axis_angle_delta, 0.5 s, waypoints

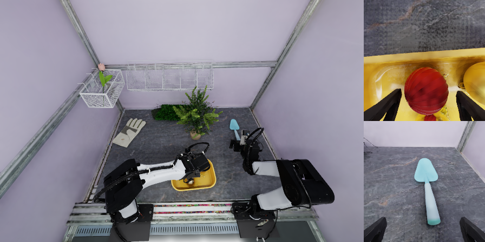R 380 -326 72, 91 -14 -40, -13 -99 6, 93. L 195 16 46, 34 -6 -94, -2 -100 6, 72. Camera -52 56 791, 64 -1 -77, -2 -100 0

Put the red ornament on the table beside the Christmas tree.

right position: 0.0 0.0 0.0
left position: 0.4 0.2 -1.5; rotation: 0.24 -0.91 -0.33 0.4; gripper: 5.8
